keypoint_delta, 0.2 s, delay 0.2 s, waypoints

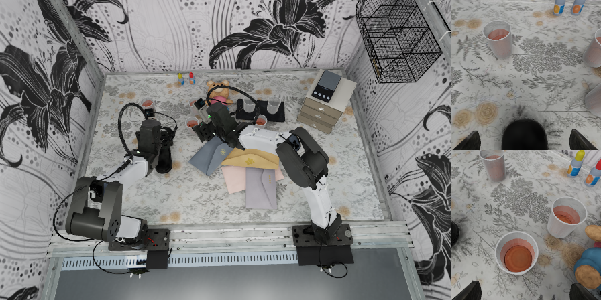R -96 896 582, -58 58 57, 70 0 71, 76. L -260 886 535, -10 60 80, 99 1 12, 75. Camera 995, 0 89 46, 100 0 0

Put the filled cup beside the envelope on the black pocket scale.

R497502501500503496499502497 L501499500506498501497498502
